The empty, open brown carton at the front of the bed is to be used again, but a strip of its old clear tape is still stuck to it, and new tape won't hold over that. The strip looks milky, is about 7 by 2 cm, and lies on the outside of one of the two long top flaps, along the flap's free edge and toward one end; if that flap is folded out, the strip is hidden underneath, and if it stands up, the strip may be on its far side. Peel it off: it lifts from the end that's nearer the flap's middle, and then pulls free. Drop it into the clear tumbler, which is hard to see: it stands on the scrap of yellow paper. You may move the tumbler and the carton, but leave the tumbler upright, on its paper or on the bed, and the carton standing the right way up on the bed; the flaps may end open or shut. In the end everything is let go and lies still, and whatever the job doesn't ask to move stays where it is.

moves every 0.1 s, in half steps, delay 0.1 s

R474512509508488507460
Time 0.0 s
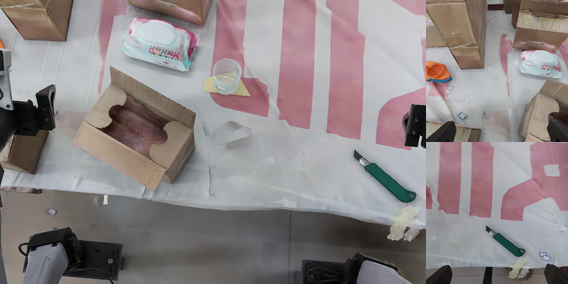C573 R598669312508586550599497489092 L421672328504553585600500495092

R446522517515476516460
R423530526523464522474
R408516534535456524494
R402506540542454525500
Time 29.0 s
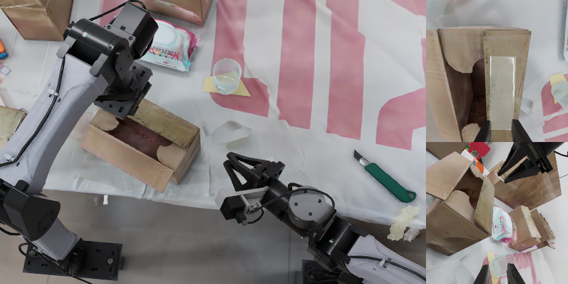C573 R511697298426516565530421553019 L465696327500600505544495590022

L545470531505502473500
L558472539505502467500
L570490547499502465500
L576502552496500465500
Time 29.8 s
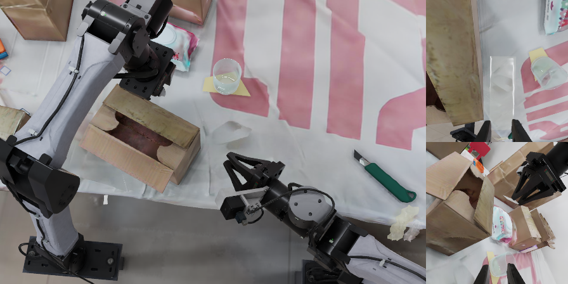C573 R511697298426516565530421553019 L481696336521598501543490590022

L586496566502496457500
L570498557503498463500
L569500554503498463500
L576494559503498460500
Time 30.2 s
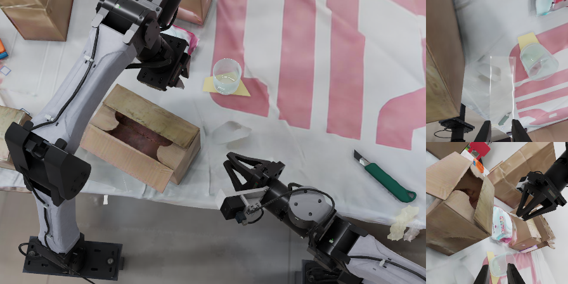C573 R511697298426516565530421553019 L490699341534594497541488591022

L586496569504498456500
L573496560504498461500
L572500557504498461500
L574496555504498461500
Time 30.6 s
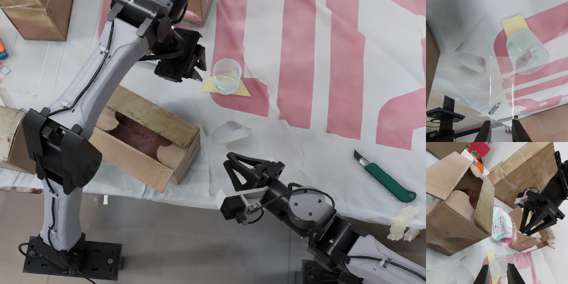C573 R511697298426516565530421553019 L501703348547588495537486592022

L574496558505500460500
L571496553506500463500
L554488541508500470500
L548484536508500472500
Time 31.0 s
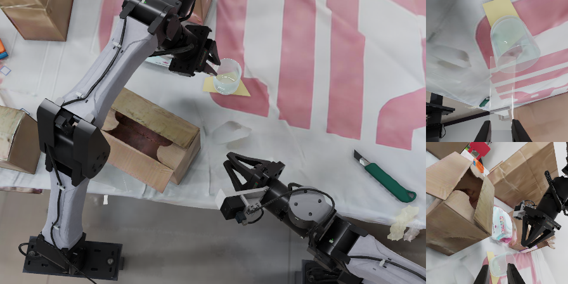C573 R511697298426516565530421553019 L507707353556583494534484593022

L542484534508502475500
L539490531507502477500
L536494528507502480500
L530490526508502481500
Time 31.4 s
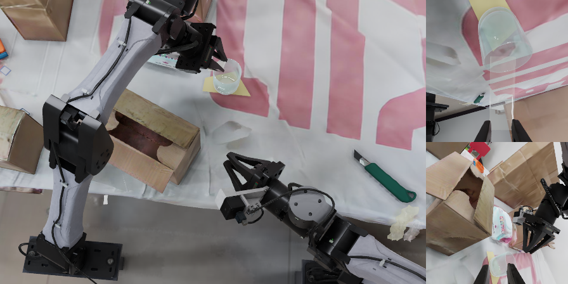C573 R511697298426516565530421553019 L511708356560580495532482593022

L529488525508502481500
L529494522506502481500
L527498518503504484500
L524502515503504484500
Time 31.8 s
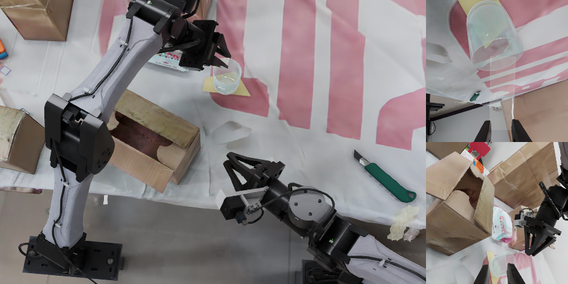C573 R511697298426516565530421553019 L513708358564577496530480593022

L522500514503504487500
L521492515506502487500
L518492513505502488500
L516494511505504488500
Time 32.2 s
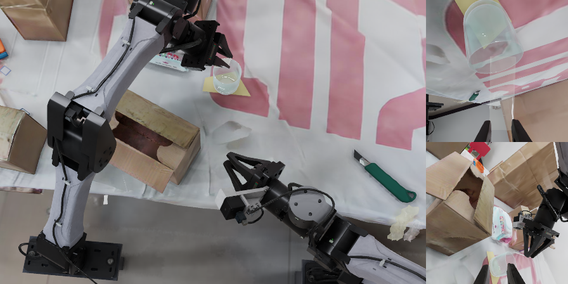C573 R511697298426516565530421553019 L514709358564576496530480593022

L516494509505504488500
L516494509505504488500
L516494509505504488500
L515496507503504490500
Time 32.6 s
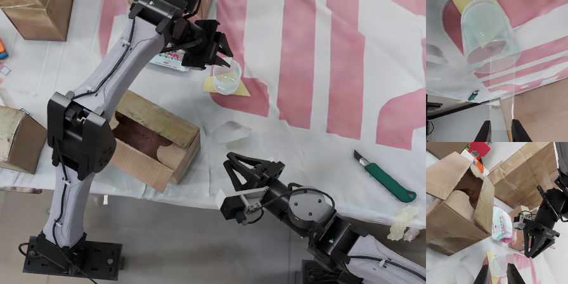C573 R511697298426516565530421553019 L514709359565576496530479593022

L515496507503504490500
L512498508502504491500
L510500506504502493500
L509500505502502494500
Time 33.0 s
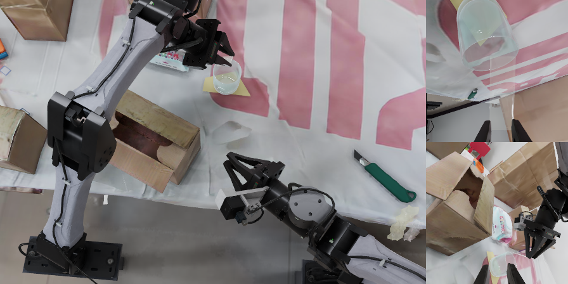C573 R511697298426516565530421553019 L515708359566575496530478593022

L509498505502502494500
L509494505502502494500
L509494505502502494500
L509494505502502494500
L509494505502502494500
L509494505502502494500
L508494507502502494500
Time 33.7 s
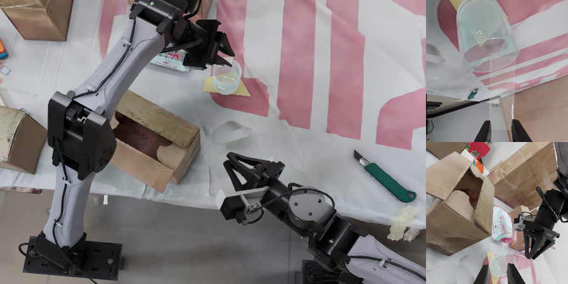C573 R511697298426516565530421553019 L515709359566575496530478593022

L506496505504502495500
L503496505
L502494504
L502494501
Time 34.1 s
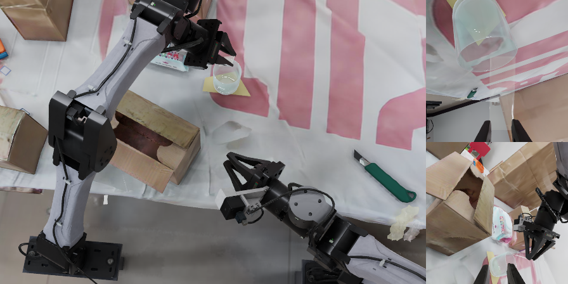C573 R511697298426516565530421553019 L516709359568574496530478593022

L502496501
L502496501
L502496501
L502496501
hold
L504504498498500496500
L505512497494500492500
L507522492491500492500
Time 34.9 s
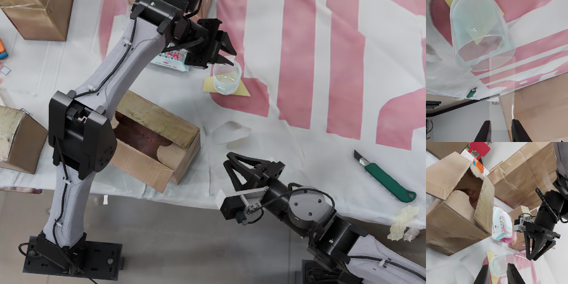C573 R511697298426516565530421553019 L516709360568573496530477593022

L507528492491500492500
L504526495494500495500
L503522500
L502518501
